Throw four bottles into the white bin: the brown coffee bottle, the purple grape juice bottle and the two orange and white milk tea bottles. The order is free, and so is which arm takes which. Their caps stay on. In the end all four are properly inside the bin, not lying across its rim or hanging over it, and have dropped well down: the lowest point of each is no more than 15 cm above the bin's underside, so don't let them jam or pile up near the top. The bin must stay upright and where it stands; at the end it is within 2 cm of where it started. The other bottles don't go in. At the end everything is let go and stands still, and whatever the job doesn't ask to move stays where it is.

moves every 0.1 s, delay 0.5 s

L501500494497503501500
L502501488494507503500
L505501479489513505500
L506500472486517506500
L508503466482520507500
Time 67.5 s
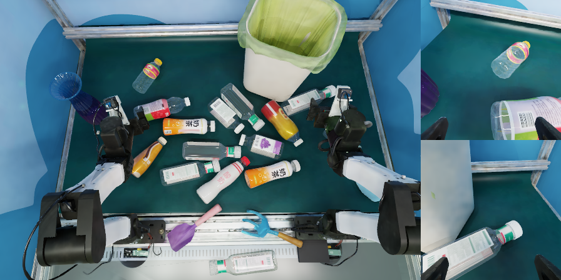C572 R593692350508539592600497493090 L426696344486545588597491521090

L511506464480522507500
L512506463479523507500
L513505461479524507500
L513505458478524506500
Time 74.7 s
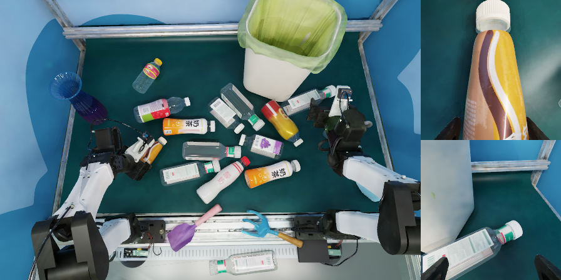C572 R593692350508539592600497493090 L437717304521593528579501439061

L500506495498500502495
L503493498501500500495
L507479500503500499495
L514459506507501497505
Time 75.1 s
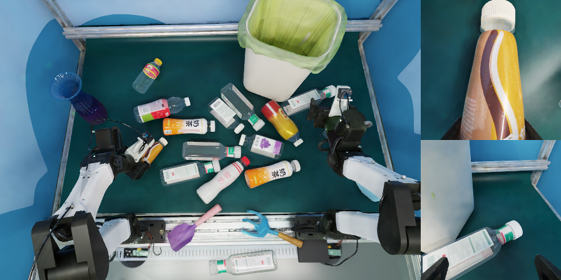C572 R593692350508539592600497493090 L437717304521593528579501439054

L519440514510501495500
L526431523513501492500
L531432524512501490500
L537439523510501489500
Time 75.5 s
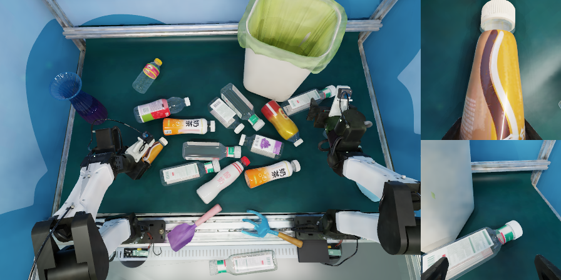C572 R593692350508539592600497493090 L438717304521593529579501439053

L539441525510501488500
L541441530512500488500
L541441534513500488500
L542443537513499488500
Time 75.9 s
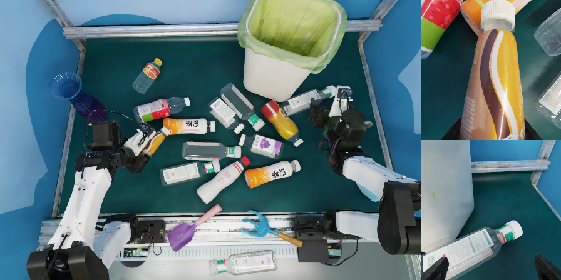C572 R593692350508539592600497493090 L443700309524589539578506437054

L542443540514499488500
L543441543516499488500
L542439545517498488500
L542437546518498488500
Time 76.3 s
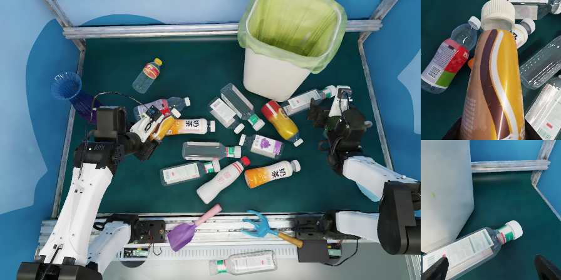C572 R593692350508539592600497493090 L454683317532582547576507436054

L543436547519497488500
L543435547520497488500
L544434546521497488500
L543433546521497487500
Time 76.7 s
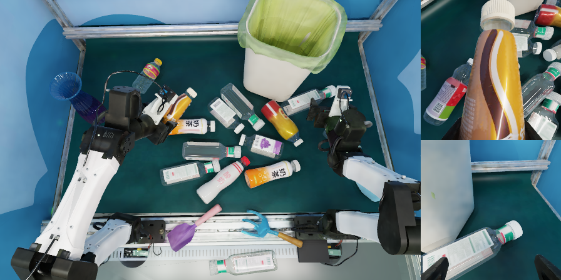C572 R593692350508539592600497493090 L468669327541574553575505434054

L544431546522497487500
L545431546522497486500
L545430545522497486500
L546431545523497485500
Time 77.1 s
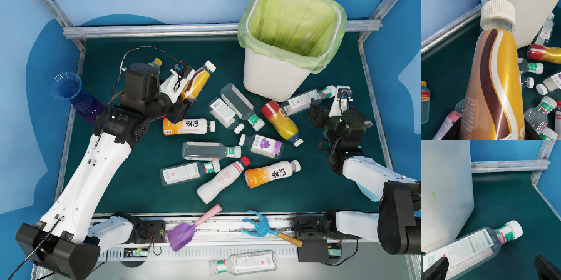C572 R593692350508539592600497493090 L482656339548563560575506434054

L530443532519497488500
L531443531519497488500
L529446529518497488500
L535443532520498487500
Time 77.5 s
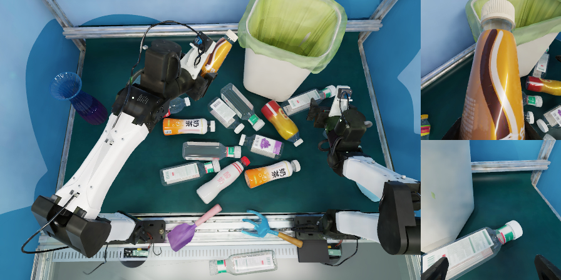C572 R593692350508539592600497493090 L497643352553550568576508435054

L534448530519498487500
L523456522516498489500
L523457522517498488500
L525458524518498487500
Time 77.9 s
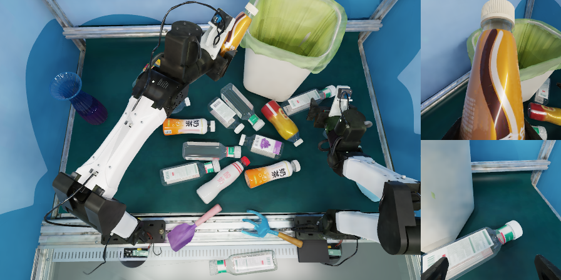C572 R593692350508539592600497493090 L509634362556538573577509436054

L533456528520498486500
L525460521517498488500
L525465520517498488500
L522465519517498487500
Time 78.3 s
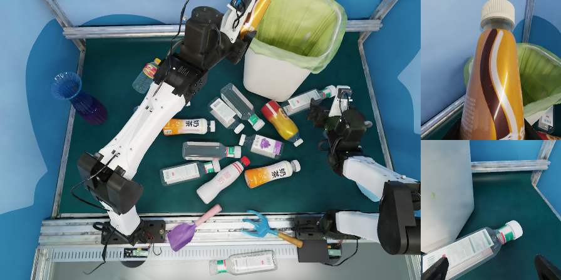C572 R593692350508539592600497493090 L519628370559528576577510436054

L524462520518498486500
L522467517517498487500
L515468511515498489500
L510467508514498490500
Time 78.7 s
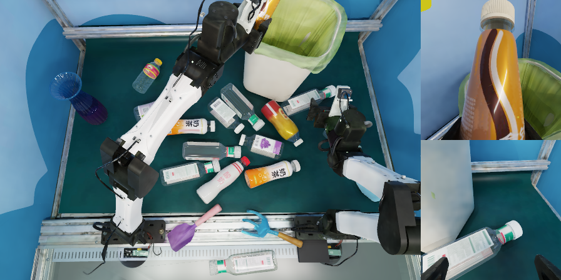C572 R593692350508539592600497493090 L529627378561518577577511437054

L507465506514498490500
L506464505514498490500
L506468503513498490500
L506471503512499491500
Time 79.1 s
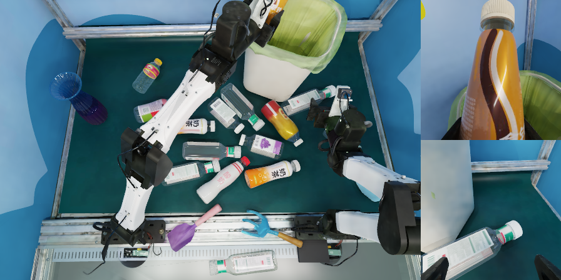C572 R593692350508539592600497493090 L537627384561508579578512438054

L506472503511499491500
L505471503511499491500
L504471502511498492500
L502471499510498492500
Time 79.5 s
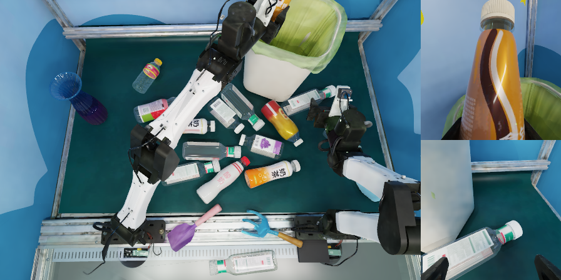C572 R593692350508539592600497493090 L541627387561502579578512439054

L500471497509498493500
L498470497509499493500
L497470497509499493500
L497470498509499493500
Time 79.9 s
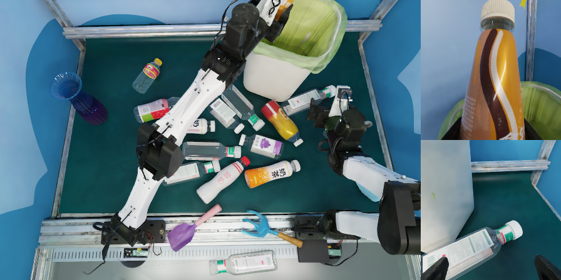C572 R593692350508539592600497493090 L543627389561498579579512439054

L497471498509499493500
L497472498508499494500
L497472498508499494500
L497473498508499494500
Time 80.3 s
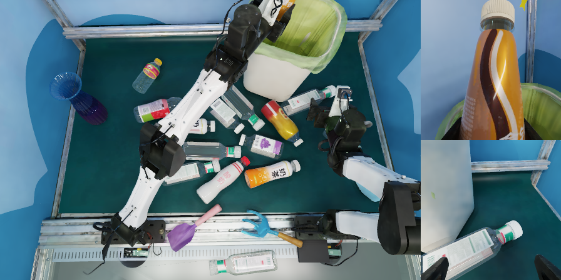C572 R593692350508539592600497493090 L544627390561497579579512440054

L497474498508498494500
L497475498507498494500
L497475498507499494500
L497475498508499494500
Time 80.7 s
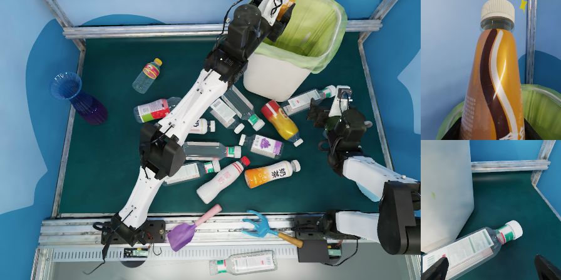C572 R593692350508539592600497493090 L544627390561496579579512440054

L498475498508499494500
L497475498507499494500
L497475498507499494500
L497475498507499494500
L497475498507499494500
L497475498507499494500
L497475498507499494500
L498477498507499495500
L498481498506499496500
L499489499504499497500
L500495500
L500497500
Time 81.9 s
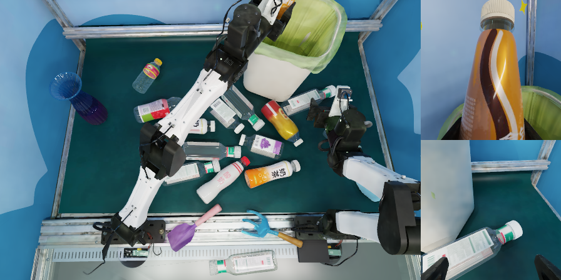C572 R593692350508539592600497493090 L544625390561495579579512440054

hold
hold
hold
R494501497497496498500 L500499500501500500536
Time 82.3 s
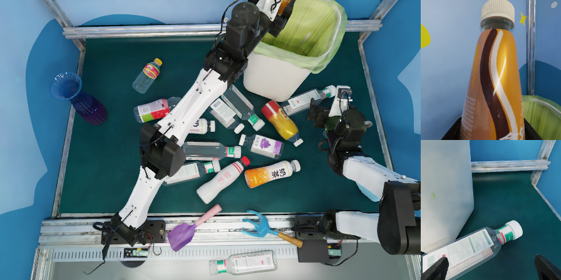C572 R593692350508539592600497493090 L543620389560488579580512441054

R488503494494493496500 L501500500500500500536
R480504488490488494500 L501501500500500500522
R473502485488483492500 L501502500
R468502483486480491500 L501503500
R467504483484479490500 L501504500
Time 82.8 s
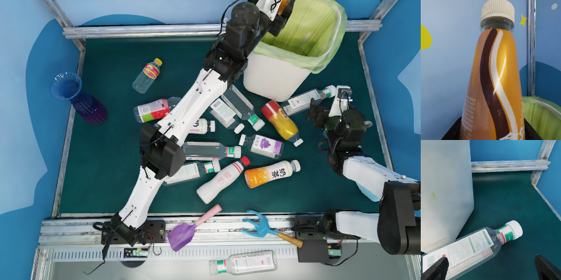C572 R593692350508539592600496493090 L543620389560488579580512441061

R467506481482478489500 L487505496496497502500
R467508478481478489500 L473505492493495503500
R472508479483480490500 L459503486491493503500
R476507479485482492500 L449480478495492500500
